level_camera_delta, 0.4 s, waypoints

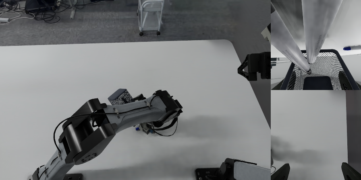R 354 393 287, -4 88 47, 100 1 6, 92. L -36 632 272, -59 64 49, -68 -8 -73, 75. Camera 698, 0 87 49, 100 0 0

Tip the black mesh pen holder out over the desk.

R500500500 L504487508508500496489
